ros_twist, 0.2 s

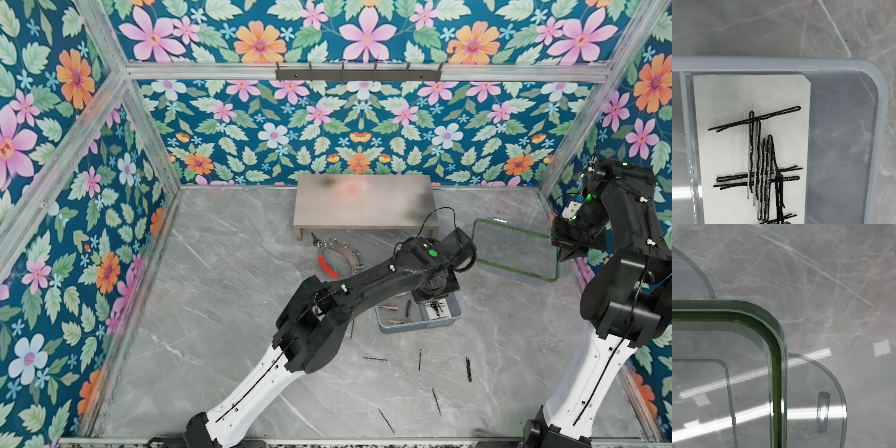R 384 -441 155, -2 1 -100, -34 -94 0, 1. L 337 -165 73, 25 -29 -92, 16 -93 34, 1. Camera -117 69 886, 63 0 -78, 0 -100 0

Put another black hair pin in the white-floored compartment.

right_twist: {linear: {x: 0.000, y: 0.000, z: 0.000}, angular: {x: 0.00, y: 0.00, z: 0.00}}
right_gripper: {position: 0.000}
left_twist: {linear: {x: 0.007, y: -0.007, z: -0.040}, angular: {x: 0.01, y: 0.01, z: 0.01}}
left_gripper: {position: 0.000}
